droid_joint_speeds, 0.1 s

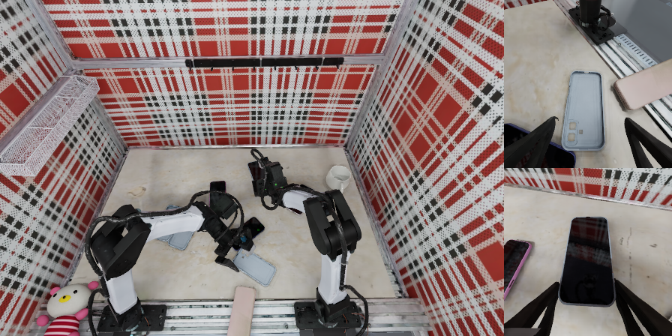R joints 21 110 65 3 1 4, 475 -123 65, 69 24 -68, 30 -95 -3, 74. L joints -46 108 66 -34 46 69, 166 -44 60, -42 -61 -67, -85 53 4, 96. Camera -119 -69 881, 64 -1 -77, -1 -100 0

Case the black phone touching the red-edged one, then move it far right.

[0.13, 0.47, 0.55, -0.12, 0.21, 0.18, 0.34, 0.02, 0.03, 0.05, -0.04, 0.01, 0.03, 0.00]
